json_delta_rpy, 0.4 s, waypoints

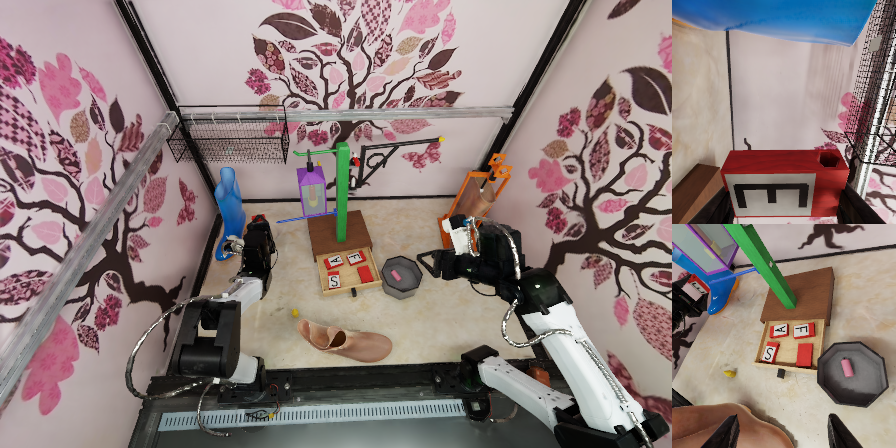R 232 -172 318, 62 53 -57, 34 -84 -42, 55. L 441 306 213, 97 15 -18, 18 6 98, 65. Camera -137 84 911, 64 -3 -77, -4 -100 0

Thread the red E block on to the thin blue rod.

{"right": {"position": {"x": -10.6, "y": -50.8, "z": 39.3}, "rotation": {"roll": -17.2, "pitch": -22.1, "yaw": 0.8}}, "left": {"position": {"x": -0.1, "y": -17.4, "z": -27.7}, "rotation": {"roll": -1.3, "pitch": 4.7, "yaw": -0.8}, "grip": 0.27}}
